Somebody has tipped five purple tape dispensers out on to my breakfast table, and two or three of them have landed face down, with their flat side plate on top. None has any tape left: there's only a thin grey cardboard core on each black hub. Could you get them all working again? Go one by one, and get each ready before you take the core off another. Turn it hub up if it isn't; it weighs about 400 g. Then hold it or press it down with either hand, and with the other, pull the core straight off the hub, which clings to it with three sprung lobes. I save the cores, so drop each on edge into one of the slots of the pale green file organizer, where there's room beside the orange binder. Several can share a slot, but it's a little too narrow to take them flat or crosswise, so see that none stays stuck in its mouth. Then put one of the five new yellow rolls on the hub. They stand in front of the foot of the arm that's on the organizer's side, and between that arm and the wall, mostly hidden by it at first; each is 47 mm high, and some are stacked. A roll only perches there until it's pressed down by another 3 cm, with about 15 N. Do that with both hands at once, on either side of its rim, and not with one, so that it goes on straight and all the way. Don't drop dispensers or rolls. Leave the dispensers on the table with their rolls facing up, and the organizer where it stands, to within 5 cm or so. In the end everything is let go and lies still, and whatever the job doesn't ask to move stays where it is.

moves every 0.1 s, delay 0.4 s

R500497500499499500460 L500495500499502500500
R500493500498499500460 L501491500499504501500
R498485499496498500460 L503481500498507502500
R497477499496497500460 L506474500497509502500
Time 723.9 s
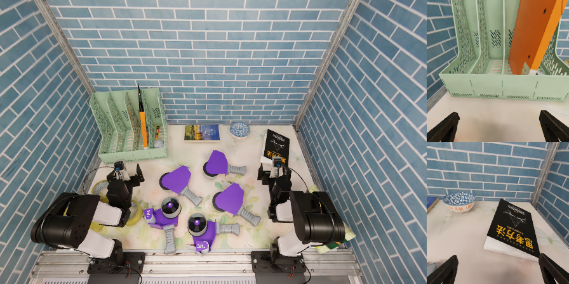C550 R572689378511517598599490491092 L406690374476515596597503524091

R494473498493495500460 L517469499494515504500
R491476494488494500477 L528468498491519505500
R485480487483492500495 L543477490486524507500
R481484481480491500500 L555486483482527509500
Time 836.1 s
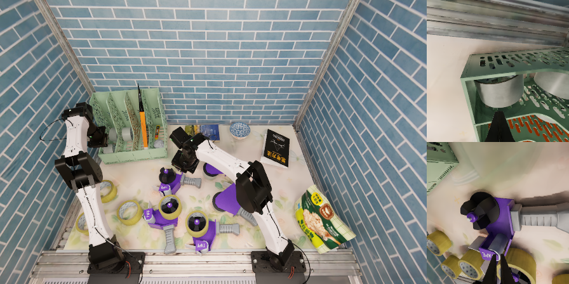C550 R467691370463592513586539468005 L372695405501599516487485598000

L496533516502499501500
L497534515502499500500
L499535515501499499500
L501536510499499498500
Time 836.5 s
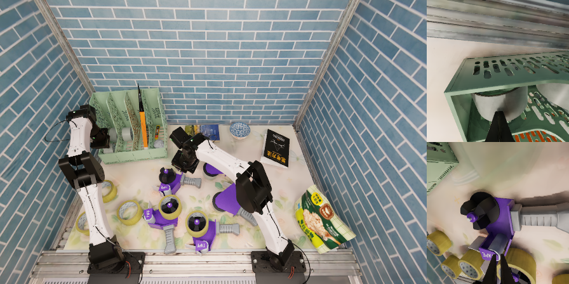C550 R467691370463592513586539468005 L371697410498598520487480597000

L502536506497499497500
L504536499494499497500
L506535492492499496500
L507533487490499496500
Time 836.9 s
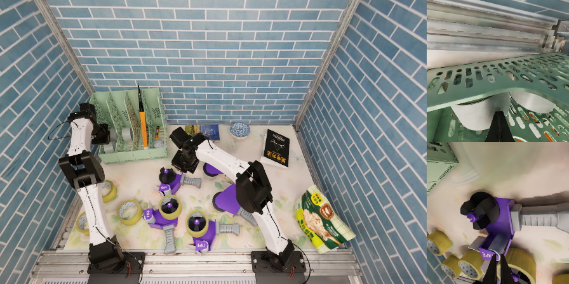C550 R467691370463592513586539468005 L368697419495594534488466593000

L507532483488499496500
L507531480487499496500
L507531480487499496500
L507530480487499496500
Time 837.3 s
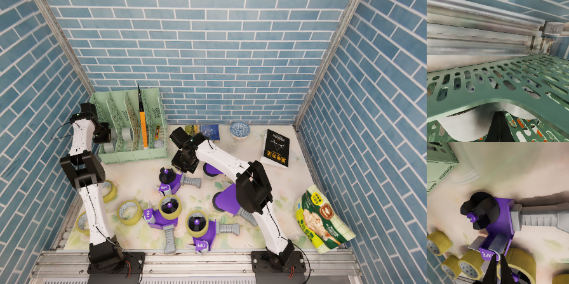C550 R467691370463592513586539468005 L367698424494591540488460591000

L507530480487499496500
L507529481487500496500
L507529480487500496500
L508522477487500496500
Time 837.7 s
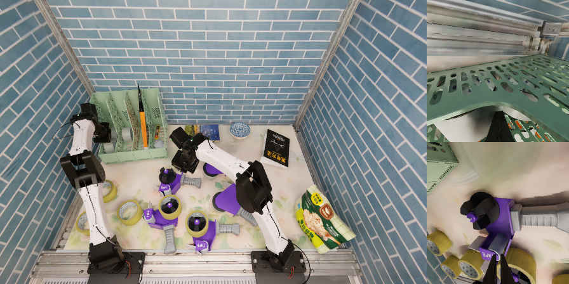C550 R467691370463592513586539468005 L367699424494591540488459591000

L508514473487500496500
L509499467487500496500
L510484460487500496500
L512469454487501496500
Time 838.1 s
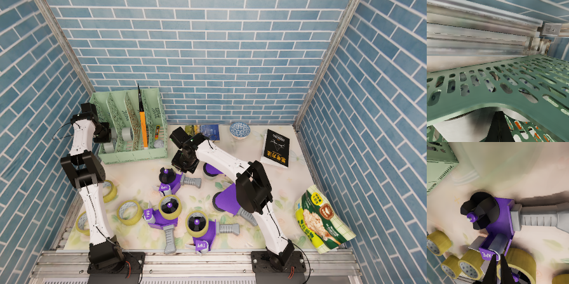C550 R467691370463592513586539468005 L367699424494591540487459590000

L511455454489503498500
L515452451491511500500
L518449449495518503500
L521456441496525504540
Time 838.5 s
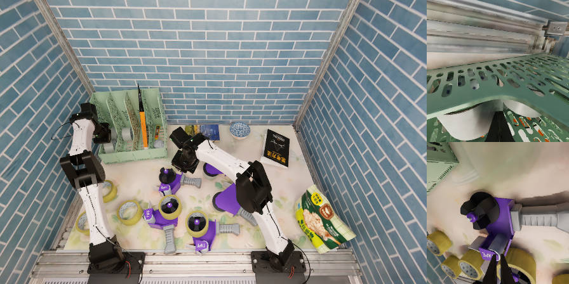C550 R467691370463592513586539468005 L369697419496594534486466593000

L520462441499529505540
L514472444501531506529
L508482447502532506506
L501488448502533506500
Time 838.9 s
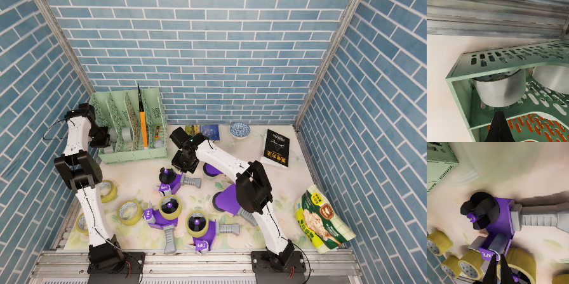C550 R467691370463592513586539468005 L376691401502598518498482598015

L495490448502533506500
L486492447502533507500
L481494446501533507500
L476498449501533507500
